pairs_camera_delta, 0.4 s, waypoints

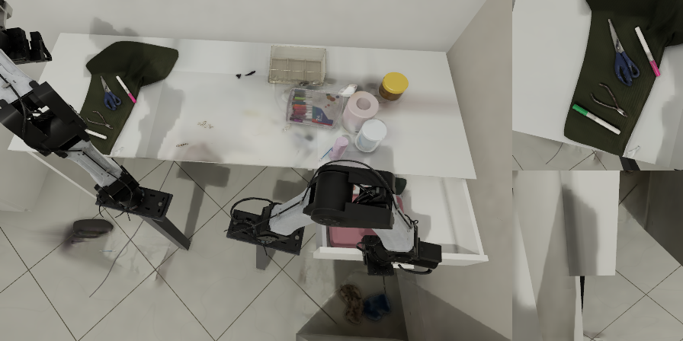R 321 260 877, 2 45 89, -4 89 -45, 0. L -546 -264 731, -7 -3 100, 98 -17 7, 95. Camera 877, 0 -41 -91

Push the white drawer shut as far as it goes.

R: position x=+13 y=-112 z=+42 rotation rx=+2.5 ry=+3.1 rz=+0.8 | L: position x=+0 y=+0 z=+0 rotation rx=+0.0 ry=+0.1 rz=+0.0
